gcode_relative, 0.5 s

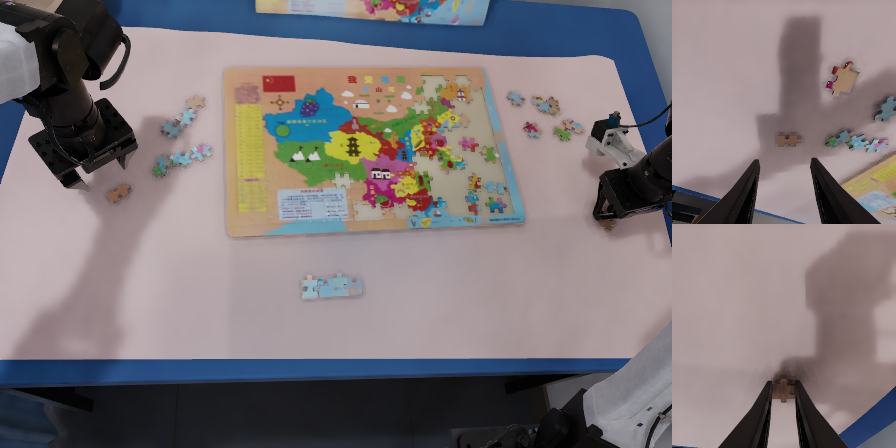R 342 -525 18, 0 0 -100, 21 -98 0, 25. L 380 215 53, -1 -1 -100, 62 -79 0, 53. Camera 15 0 700, 41 -13 -90, -5 -99 12

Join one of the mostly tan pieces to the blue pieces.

T1 G91 G1 X0.1 Y0.0 Z16.9 A0.0 B0.0 C0.0 S19.1
T2 G91 G1 X0.0 Y0.0 Z0.0 A0.0 B0.0 C0.0 S53.0
